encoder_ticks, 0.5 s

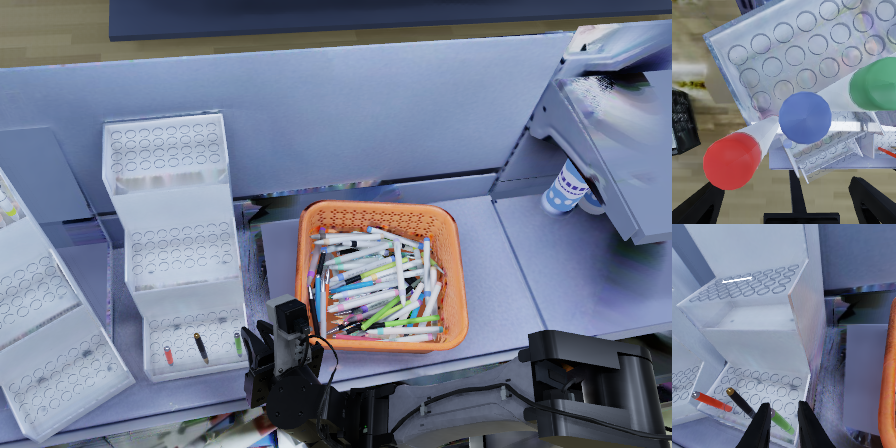R joints 73 83 28 30 48 35, 214 -13 136, 88 37 -30, 29 -92 -26, 21. L joints 13 77 98 -85 7 12, 270 357 302, 43 -1 -90, -1 -100 1, 92. Camera -75 7 893, 49 -18 -85, -20 -97 9
2882,2996,2371,2389,2595,2446,21,2194,2923,3159,1078,2126,2183,92

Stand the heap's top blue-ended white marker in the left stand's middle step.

2674,2874,2541,1852,2327,2774,21,2194,2923,3159,1078,2126,2183,92
